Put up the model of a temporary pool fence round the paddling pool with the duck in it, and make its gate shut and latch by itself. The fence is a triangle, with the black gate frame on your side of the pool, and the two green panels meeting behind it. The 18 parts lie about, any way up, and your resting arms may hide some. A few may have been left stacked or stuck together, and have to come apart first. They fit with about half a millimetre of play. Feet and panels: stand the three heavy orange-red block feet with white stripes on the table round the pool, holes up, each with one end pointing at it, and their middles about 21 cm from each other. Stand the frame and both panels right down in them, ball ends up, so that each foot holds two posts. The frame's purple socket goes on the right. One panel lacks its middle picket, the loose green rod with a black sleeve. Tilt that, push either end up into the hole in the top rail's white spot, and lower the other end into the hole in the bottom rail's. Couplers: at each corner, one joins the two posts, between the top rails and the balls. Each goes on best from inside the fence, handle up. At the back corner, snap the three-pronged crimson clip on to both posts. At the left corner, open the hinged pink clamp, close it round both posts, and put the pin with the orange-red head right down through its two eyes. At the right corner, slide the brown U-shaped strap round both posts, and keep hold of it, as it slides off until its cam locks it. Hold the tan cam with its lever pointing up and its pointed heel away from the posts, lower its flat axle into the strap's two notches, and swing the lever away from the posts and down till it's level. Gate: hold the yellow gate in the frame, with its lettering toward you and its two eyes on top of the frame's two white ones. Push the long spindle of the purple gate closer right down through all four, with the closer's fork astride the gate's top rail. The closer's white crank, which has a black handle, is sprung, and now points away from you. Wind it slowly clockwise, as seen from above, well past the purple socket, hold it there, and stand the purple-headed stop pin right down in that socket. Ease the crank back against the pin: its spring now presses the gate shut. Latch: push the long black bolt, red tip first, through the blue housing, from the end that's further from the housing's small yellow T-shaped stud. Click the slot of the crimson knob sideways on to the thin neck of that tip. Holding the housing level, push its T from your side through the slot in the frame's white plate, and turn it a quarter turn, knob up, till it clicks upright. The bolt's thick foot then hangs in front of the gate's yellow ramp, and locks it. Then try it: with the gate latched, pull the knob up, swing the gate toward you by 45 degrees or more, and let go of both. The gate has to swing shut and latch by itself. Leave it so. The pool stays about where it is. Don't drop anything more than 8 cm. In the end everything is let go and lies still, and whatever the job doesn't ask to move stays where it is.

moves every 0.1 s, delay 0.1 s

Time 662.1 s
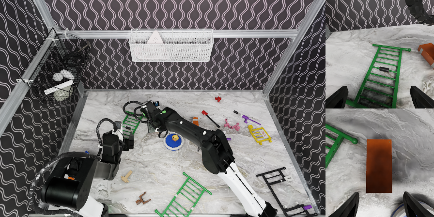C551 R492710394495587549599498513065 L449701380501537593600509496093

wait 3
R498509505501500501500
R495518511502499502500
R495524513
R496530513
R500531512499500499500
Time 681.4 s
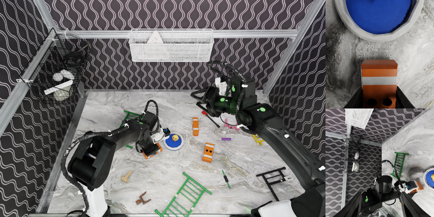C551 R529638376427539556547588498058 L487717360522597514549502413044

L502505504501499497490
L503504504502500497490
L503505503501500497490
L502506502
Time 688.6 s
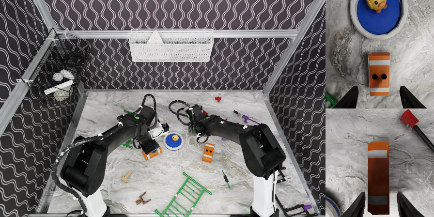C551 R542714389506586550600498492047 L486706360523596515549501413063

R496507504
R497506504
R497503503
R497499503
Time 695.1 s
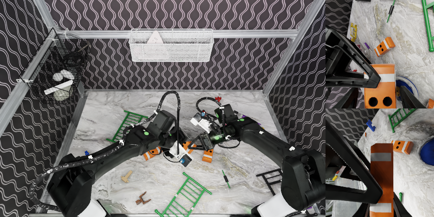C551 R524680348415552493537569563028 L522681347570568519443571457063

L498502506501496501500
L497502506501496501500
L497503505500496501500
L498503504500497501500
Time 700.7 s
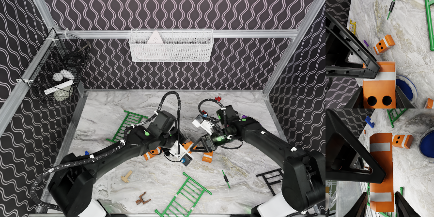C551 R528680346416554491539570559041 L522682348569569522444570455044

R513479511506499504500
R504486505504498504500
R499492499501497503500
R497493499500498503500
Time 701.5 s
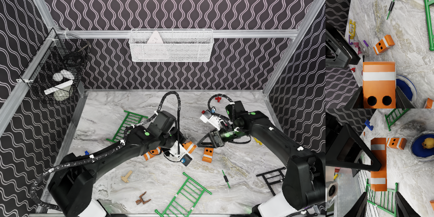C551 R534675348415553494538568563041 L522682348569569522444570455044

hold
R499502500
R500503501
R500503501
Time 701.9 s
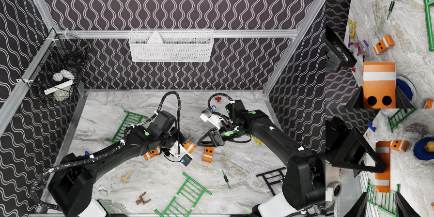C551 R533674348415552494537568563041 L522682348569569522444570455044

R500502501
hold
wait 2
R514507506500505491500 L494506513488480502490
R528515511500509483500 L488511526475461503490
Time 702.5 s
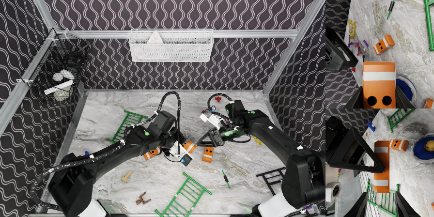C551 R533675348415552494537569563041 L521682348569569522445570454044

R553508512505520477500 L489512540470449502490
R572499512510529475500 L492517548469445502490
R570487501513530480500 L489524551469443501490
R559484492512526485500 L486526551470441501490
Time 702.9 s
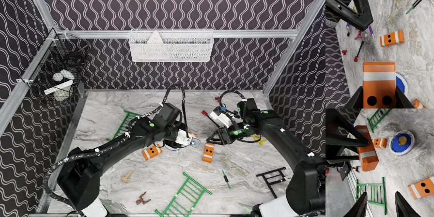C551 R551672353427566518563554556041 L524679359559575532476553419044

R536496492505517491500 L484526551473441499490
R519507495499510494500 L484524551476440497490
R509513498496505496500 L482528550479440495490
R506512498496504496500 L480531550481439495490
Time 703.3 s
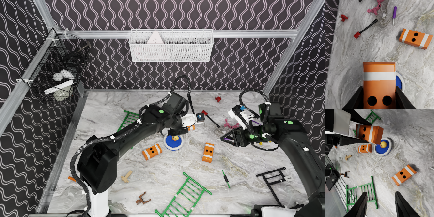C551 R559669351434568531572546552041 L524681375544580541525533409044

R505510499497503497500 L476539549483438494490
R505510499497503497500 L474543549485438494490
R504508499498503497500 L470548546487437494490
R503505499 L467550545488437494490
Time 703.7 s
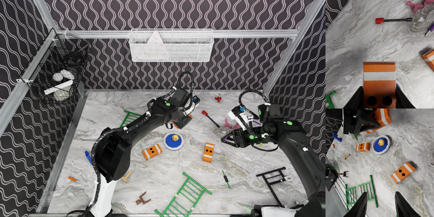C551 R559670350435570531574546550041 L524687387531583547566516427044

R502501500 L467550545492439493490
L467549545495440492490
R500497501 L471551541498450494490
R499497501 L475554538499460496490
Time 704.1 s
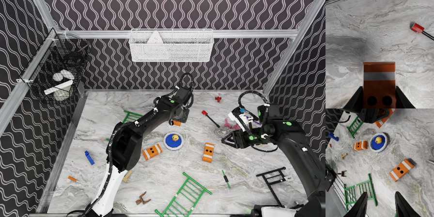C551 R560672350437572530575546547041 L520698401516585550595500469044

R499497501 L475553522498473502490
R499497501 L475549510497482506490
R499498501 L477534503499487508490
L479524503500490508490
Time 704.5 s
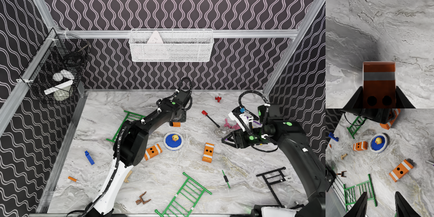C551 R560672350437571531575545548041 L518709406509587549599494491044

L479522503501492509490
L479523502500493510490
L479523501500493510490
L479523501499493510490
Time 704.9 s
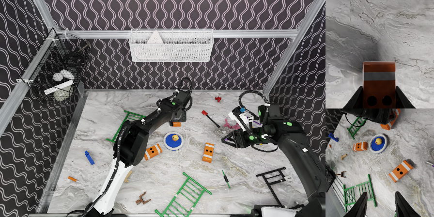C551 R560671351437571532575545548041 L518710407509586550600494493044

L480522500499494509490
L484518500499495508490
L487511500500497506490
L492502502501498504490
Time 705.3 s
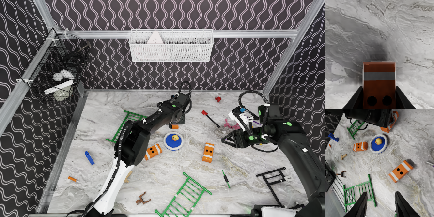C551 R560671351437571532575545548041 L515715407502587549600500497044

L495497502
L498495502
L500496501
L501496500
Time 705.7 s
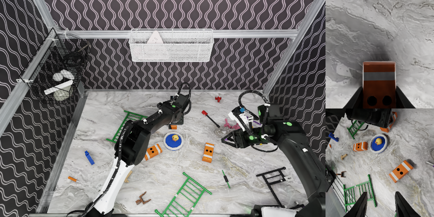C551 R560671351437571532575545548041 L513716407498587550600503499044

L501496500
L501496500
L501496500
L501496500
L502496500
L502496501
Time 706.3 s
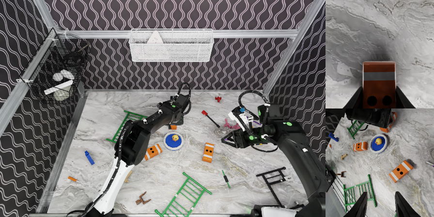C551 R560671351437571532575545548041 L512716407498587550600503499044

L502496501
L502496501
L502497501
L501498500
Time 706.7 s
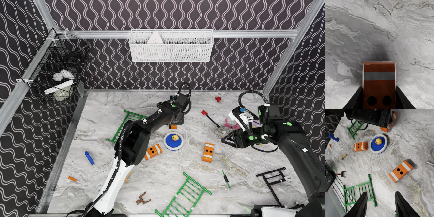C551 R560671351437571532575545548041 L513716407498587550600503499044

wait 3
L502502501
L502505503500500498490
L502504503
L502507503
L503509504
L502512503
L502515502
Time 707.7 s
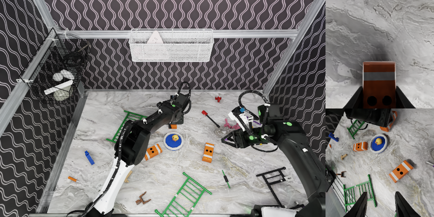C551 R560671351437571532575545548041 L513715408499586550600502499044

L501515501
L500516500
L499517498
L499516498
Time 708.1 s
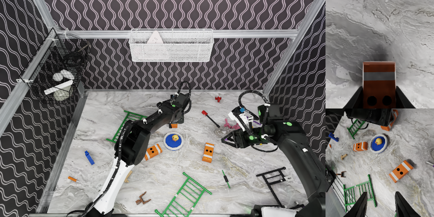C551 R560671351437571532575545548041 L514715409500585552600501499044

L499516497
L499516497
L499515497
L499512498
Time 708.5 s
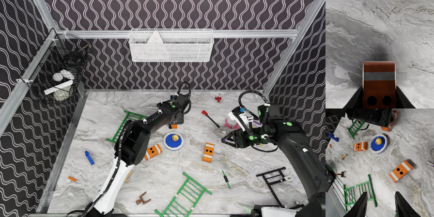C551 R560671351437571532575545548041 L513716408500586551600501499044

L500508500
L500504500
hold
hold
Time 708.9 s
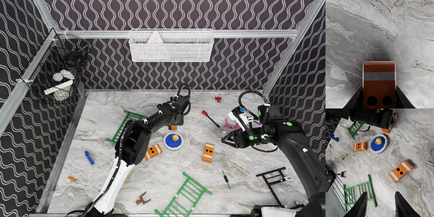C551 R560671351437571532575545548041 L513719408500586550600501499044

hold
L500500500500500501520
L500500500500500500520
L499501499499500501514
